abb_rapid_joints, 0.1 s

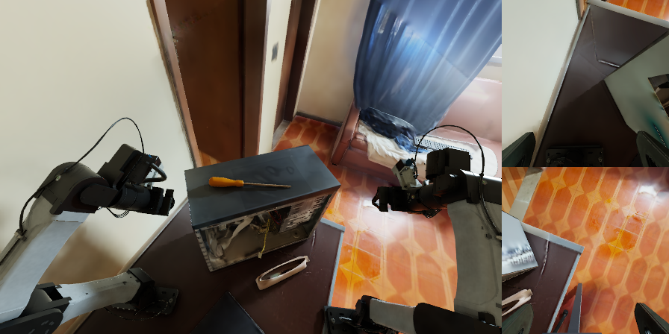R joints -13 75 96 -84 -6 -12, 267 -393 311, 46 0 -89, 1 -100 1, 92. L joints -26 63 92 -92 -13 -21, 189 298 321, 49 0 -87, -3 -100 -1, 92. Camera -103 10 804, 69 5 -72, 10 -99 3
T_ROB_R: MoveAbsJ [-13.0,75.4,95.9,-83.8,-5.8,-11.9], vmax, fine, tool0;
T_ROB_R: g_MoveTo 92.2;
T_ROB_L: MoveAbsJ [-26.3,63.0,91.5,-92.1,-12.5,-21.4], vmax, fine, tool0;
T_ROB_L: g_MoveTo 92.2;

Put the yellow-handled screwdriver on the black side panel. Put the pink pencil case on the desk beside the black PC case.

T_ROB_R: MoveAbsJ [-7.8,67.4,89.4,-83.8,-4.9,-16.6], vmax, fine, tool0;
T_ROB_L: MoveAbsJ [-24.3,62.3,94.0,-91.1,-8.7,-13.7], vmax, fine, tool0;
